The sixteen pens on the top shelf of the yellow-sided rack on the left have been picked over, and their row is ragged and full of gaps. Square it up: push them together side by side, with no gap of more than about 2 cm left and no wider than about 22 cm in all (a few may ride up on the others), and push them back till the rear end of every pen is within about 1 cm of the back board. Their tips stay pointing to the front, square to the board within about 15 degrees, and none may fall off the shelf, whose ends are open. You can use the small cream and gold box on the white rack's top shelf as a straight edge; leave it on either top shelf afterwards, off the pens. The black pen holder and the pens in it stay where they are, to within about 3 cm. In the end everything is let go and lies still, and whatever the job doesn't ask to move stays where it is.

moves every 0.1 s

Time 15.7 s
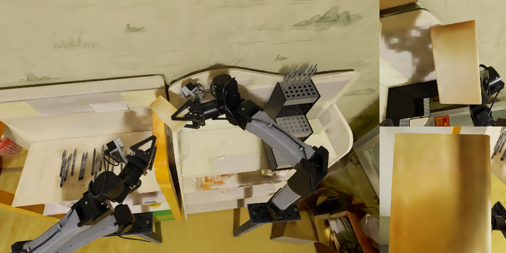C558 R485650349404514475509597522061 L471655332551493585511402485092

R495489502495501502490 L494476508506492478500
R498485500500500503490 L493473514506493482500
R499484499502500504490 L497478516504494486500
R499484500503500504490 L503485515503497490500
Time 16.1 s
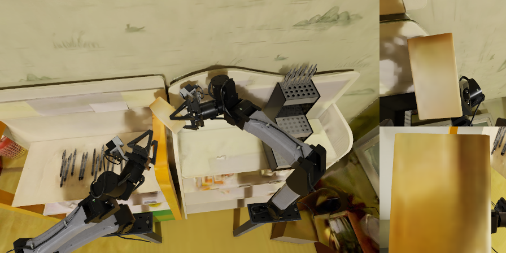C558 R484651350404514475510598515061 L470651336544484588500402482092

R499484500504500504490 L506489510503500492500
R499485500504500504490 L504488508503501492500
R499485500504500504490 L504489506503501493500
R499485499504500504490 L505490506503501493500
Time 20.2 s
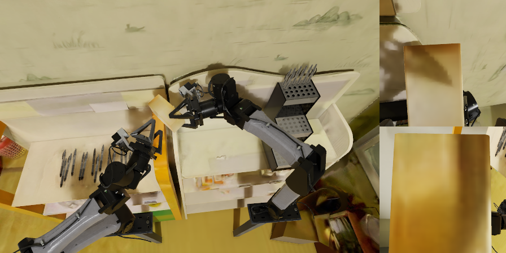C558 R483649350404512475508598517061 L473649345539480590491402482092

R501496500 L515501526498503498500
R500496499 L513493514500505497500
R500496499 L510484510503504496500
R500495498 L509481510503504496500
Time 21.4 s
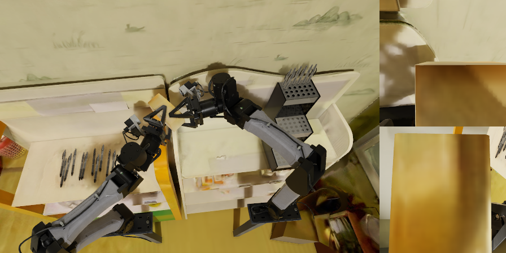C558 R483648350404512476508598517061 L480651358542482589490402485092

R500499498 L503489505502501499460
R501499498 L502489503502501499460
R501498498 L502496502500501500460
R501497499 L502501503498501502460
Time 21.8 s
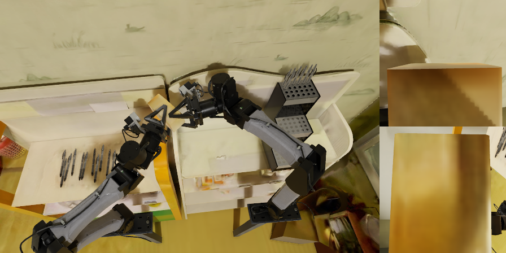C558 R483648350404512476508598517061 L480647358541479589488402482061

R501497498 L502501503498501502460
R501497498 L502501503499501502460
R501497499 L502501503499501502460
R501497498 L502501503
R501497498 L502501502
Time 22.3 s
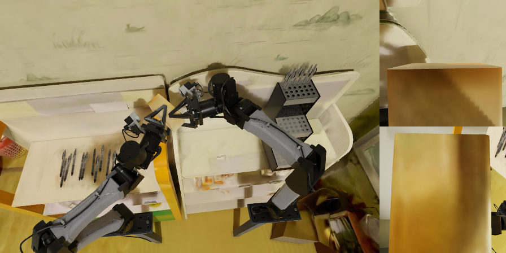C558 R483648350404512476508598517061 L480647358541479588488402482060

R501497498 L502501503
R501497498 L502501502
R501497498 L502501502
R501497498 L502501502
R501497498 L502501502
R501497498 L502501502
R501498498 L502501502
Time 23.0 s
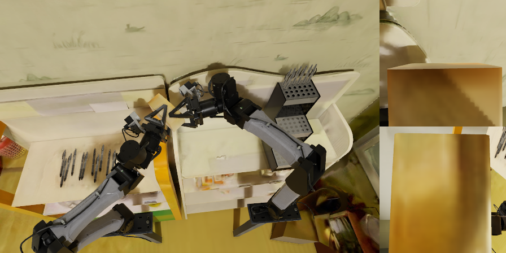C558 R483648350404512476508598517061 L480647358542479588488402482060

R501498498 L501501501
R500498497 L501502501
R500499497 L501502501
R500499497 L501502501
R500499497501499501525 L501502501
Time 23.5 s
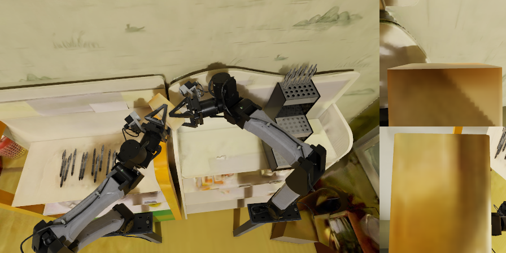C558 R484648350404512476508598517061 L481647359542479588488402482060

R500499497501499501525 L501502501
R500499497501499501522 L501502500
L499496498
L499496498
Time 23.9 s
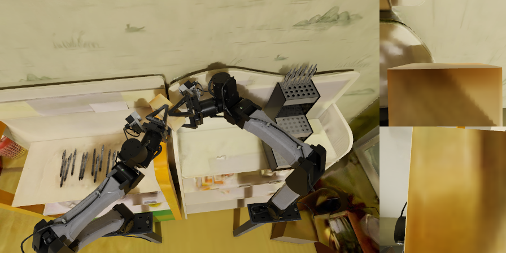C558 R483647350404511475507598519084 L481649359543482589490402485060

L499496498
R510500504 L499496498
R518498509 L499496498
R524497512 L486500491499499500490
R527497514 L472504485497497501490
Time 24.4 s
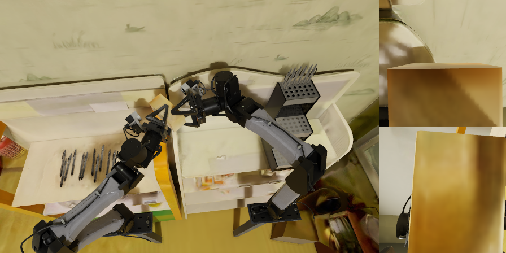C558 R486647352404510474505598520084 L480649358543483589490402485060

R527496513 L460507479495496501490
R520497507497501498500 L469508484496497500490
R522501504496501497500 L472521492492496502490
R526504505495501496500 L473533499487496505490
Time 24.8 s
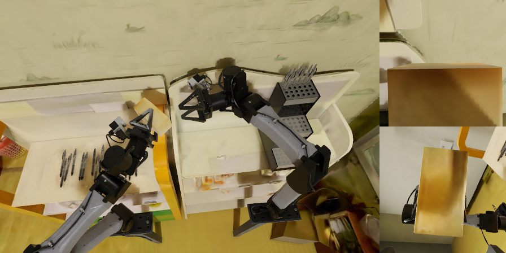C558 R492644354404509474503597522084 L468647354538485591492401487060

R533504507495501496500 L465539501484494506490
R526504506495501496500 L474528497488496503490
R517505501494501496500 L475525496488497502490
R509507498494501496500 L474526496488497502490
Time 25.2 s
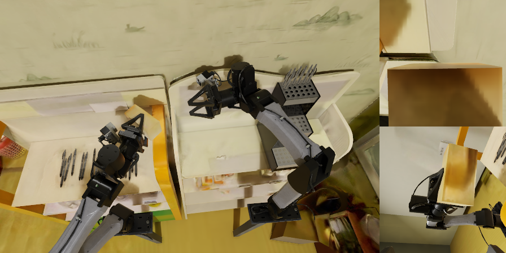C558 R498643357404509475503597523084 L458657354531501595498400501060

R506507498494501496500 L464525497487494503490
R505507499494501496500 L475514494492496501490
R505508500493501496500 L477511493492498501490
R505508501493502496500 L475510493492498502490
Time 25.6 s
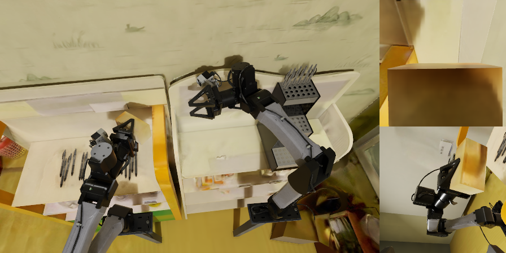C558 R499643357404509474503597524084 L447665354523516596501401516060

R505507501493502496500 L466511493491495503490
R505507501493502496500 L478506493494498503490
R505507501493502496500 L481508491493500504490
R505508501493502496500 L478510491492500505490
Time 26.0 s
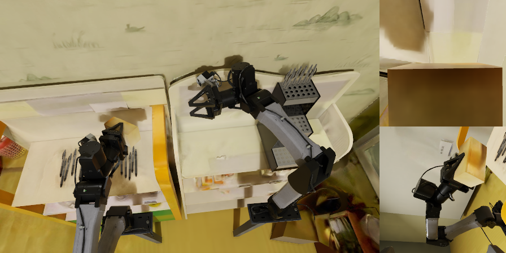C558 R499643356404509474503597524084 L436669352515527595500404527060

R505508501493502496500 L469513491491497506490
R505508501493502496500 L469515489489498507490
R505508501493502496500 L471519489487500507490
R505507501493502496500 L472521489486500507490
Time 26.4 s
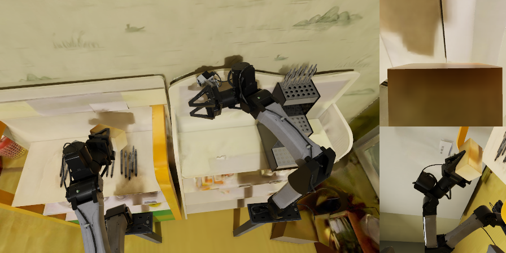C558 R499643356404509474503597523084 L423674348504540592501408540060

R504507501494502496500 L473522487486501507490
R503507501495501497500 L473522485486501507490
R502506502496501497500 L473520485486501507490
R502505502496501498500 L474520484486501507490
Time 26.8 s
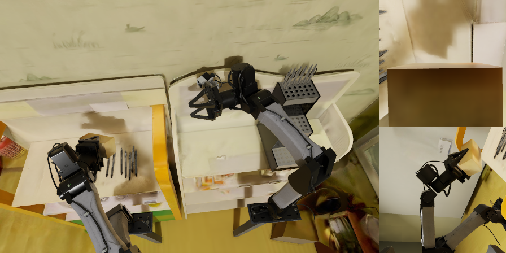C558 R499644356404510474505598521084 L411681344497555584502416555060

R502504502497501498500 L474521482485501506490
R502504502497501498500 L474520482485501506490
R502504502497501498500 L473521481485501506490
R502504503497501498500 L472522480484501506490
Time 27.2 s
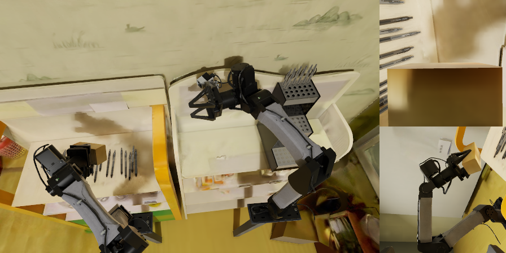C558 R499644356404510474505598520084 L401688338492568573502427568060

R502504503497501498500 L472522480484500506490
R502503503497501498500 L470522478483499507490
R502503503498501498500 L468522477482498508490
R502503503 L467522477482498507490
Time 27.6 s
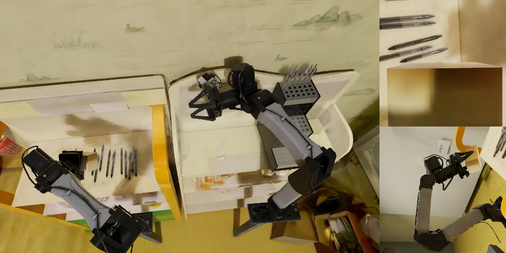C558 R499644356404510474505598520084 L391694333487578561502438579060

R502503503 L466524476481497507490
R502503503498502499500 L465524475481497507490
R501503504498502499500 L466523475481497507490
R501503504498502499500 L464522475481496507490
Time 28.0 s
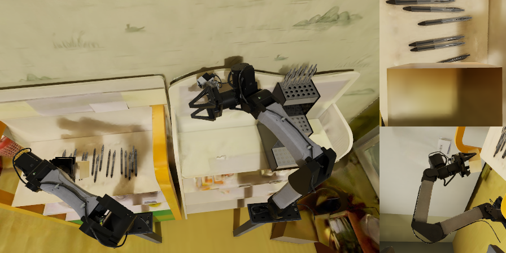C558 R499644355404510474505598520084 L381702327483587547500453588060

R501504504498502499500 L462521475481496507490
R501504504498502499500 L461520476481496508490
R501504504498502499500 L459520476481496509490
R501504504497502499500 L457520476481495510490
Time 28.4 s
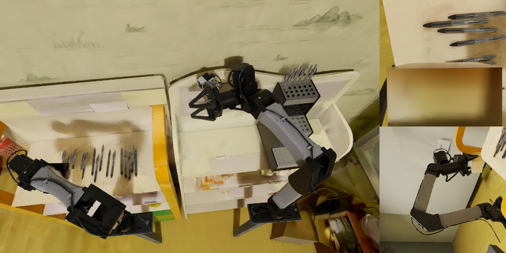C558 R499644355404510474505598520084 L372709320479593530497469595060

R501504504497502499500 L457518476481495510490
R501504504 L456519475481495510490
R501504504 L455520475481495510490
R501504504 L457520476481495510490
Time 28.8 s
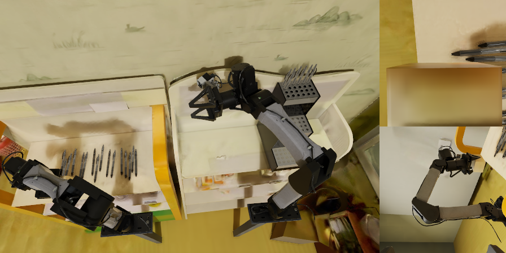C558 R499644355404510474505598519084 L362716314474596513494485599060

R501504504 L466514481485496509490
R501504504 L476514487489497508490
R501505504 L482515492493498507490
R501505504 L486520493494498505490
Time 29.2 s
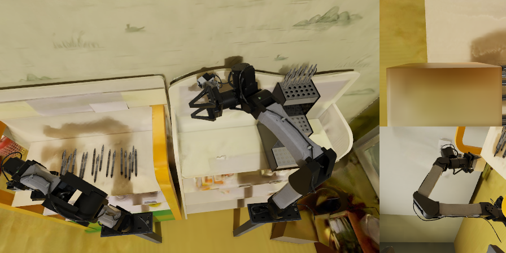C558 R499644356404510474505598519084 L355720313468595506493491599060

R501504504 L491524493494498503490
R501503503 L496525492493498501490
R501503503 L497522492494498501490
R501503503 L497519493494498501490
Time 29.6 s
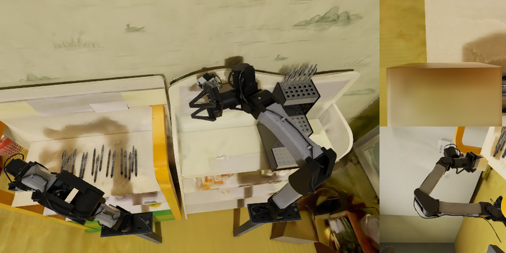C558 R500645356404510474506598519084 L353724313467594504492493599060

R500503503 L498519493495499501490
R500503503 L499519494494499501490
R500502502 L500520493494498501490
R500502502 L501517493494498501490
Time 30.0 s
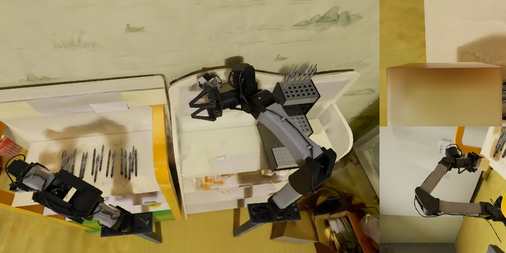C558 R500645356404510474506598518084 L352727312467594503492494600060

R500503502 L501514492495498500490
R500502502 L502512493495498500490
R500502502 L502511493495498500490
R500502502 L502511493495499500490
R500502502 L502511493495498500490
R500502502 L503511492495498500490
R500502502 L503511492495498500490
R500502502 L503511492495499500490
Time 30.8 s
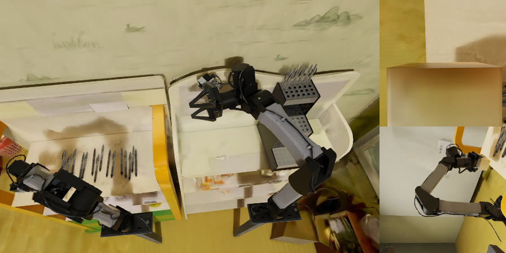C558 R500645356404510474506598518084 L351727312466594503492494600060

R500501502 L503511492495499500490
L504511492495498499490
L504511492495498499490
L504511492495498499490
L504511492495499499490
L504518492495499499490
L504526492495498499490
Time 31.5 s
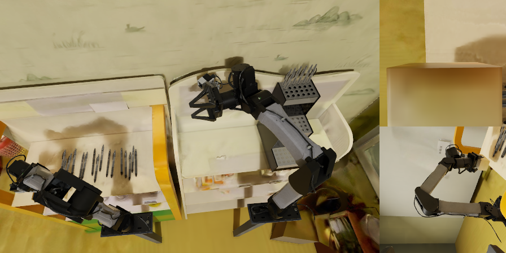C558 R500645356404511475506598518084 L351728312466594503492494599060

L505533493495498499490
L504535493495498500490
L501527499496498501514
L499519506496499501507
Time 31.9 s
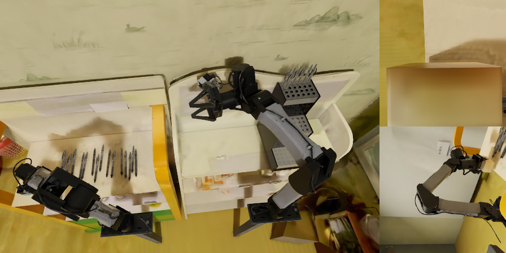C558 R500645356404511475506598518084 L352736313468595502492495600065

L498512520497498502506
L499508529497498501500
L497504537497497501500
L497502539498496501500
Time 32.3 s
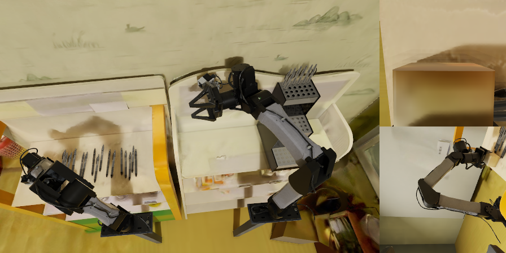C558 R500645356404511475506598518084 L351737324466594504496495600068

L500503535497495500500
L504505531495494499500
L505506530494494498500
L506507530494494498500
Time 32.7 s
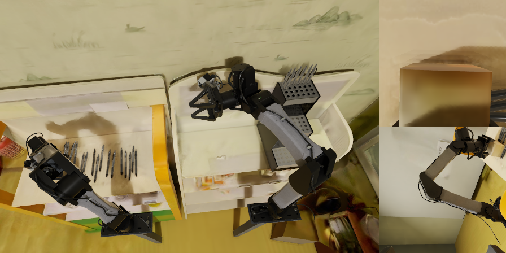C558 R500645356404511475506598518084 L349735340465594505496493600068

L505508529494495498500
L505509528493495498500
L505510517494495498500
L505509515498497499500
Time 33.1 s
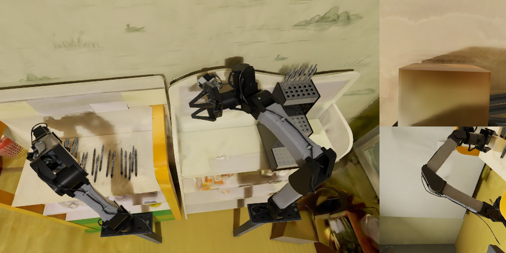C558 R500645356404511475506598518084 L349735345467594496492502600068

L501508503
L497507491503499500500
L500503477503499500484
L504498467503500500484
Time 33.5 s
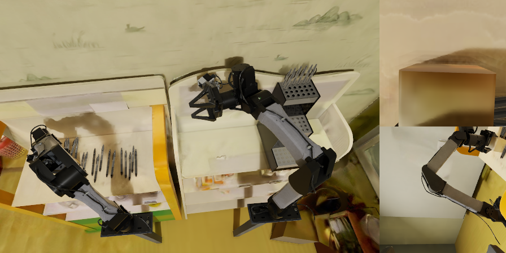C558 R500645356404511475506598518084 L349736342467595498491499600063

L508489459502501501488
L508490463499501501491
L514487466499501501491
L519485468499502502491
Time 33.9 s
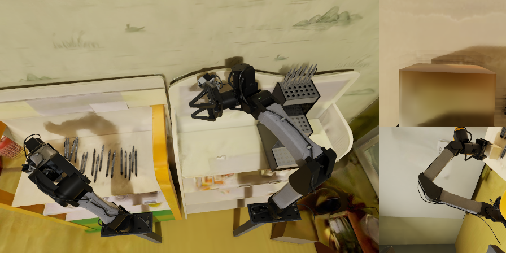C558 R500645356404511475506598518084 L351733332468595499490497599061

L526485462
L521487468
L527494472
L536502473497501499490
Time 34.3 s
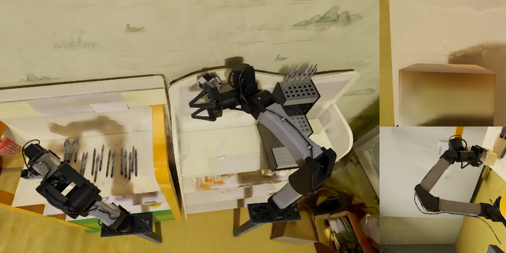C558 R500645356404511475506598518084 L357728324465594501491495599061

L545506469496501498490
L536503476497500499490
L536503477
L538506478497500499490
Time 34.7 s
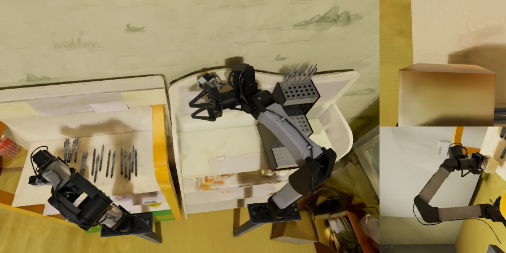C558 R500645356404511475506598518084 L367728318465594502492495600061

L541509476496499498490
L536508477496498498490
L528507481496498498490
L522512485496497498490
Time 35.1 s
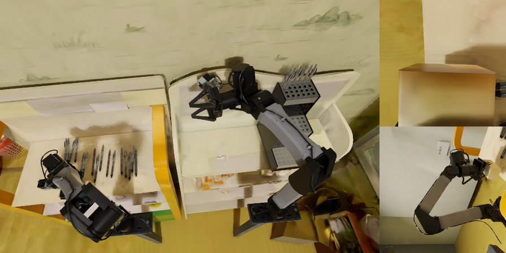C558 R500645356404511475506598518084 L375729315466594503493495600061

L518516488496497499490
L515518490496497499490
L511516492496497500490
L505512494498497502490
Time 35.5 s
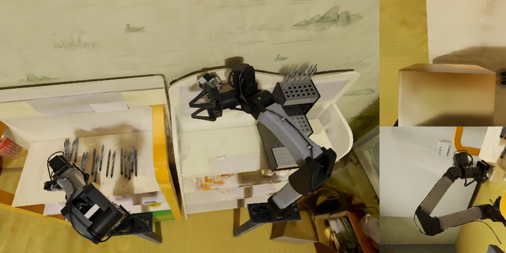C558 R500645356404511475506598518084 L380733314469595501493496600061

L504512495498497503490
L505514494497497502490
L505513494497497502490
L503511493497497502490
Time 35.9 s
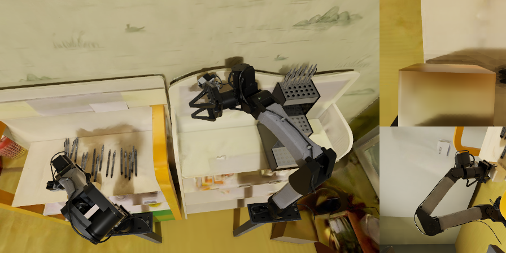C558 R500645356404511475506598518084 L381735315468595503493495600061

L502510492496497502490
L502509491496497502490
L502508491496498502490
L503508490495498501490
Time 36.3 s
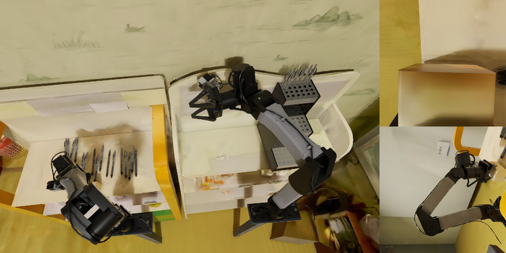C558 R500645356404511475506598518084 L380735316468595503493494600061

L503508490495498501490
L503508490495498501490
L503508490495498501490
L503508490495498501490
L503508490495498501490
L502507491496498501490
